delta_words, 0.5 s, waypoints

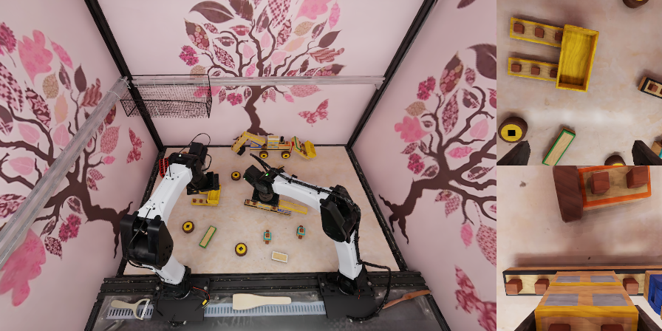R 77 804 454, 5 97 26, 97 1 -24, 63. L -170 708 451, 12 97 22, 98 -14 12, 79. Camera 887, 0 77 63, 100 0 0

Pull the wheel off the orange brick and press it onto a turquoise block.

R up 6 near 1 tipaway 0 open 29 L right 48 down 33 away 23 tipaway 4 cw 22 tipright 9 open 1
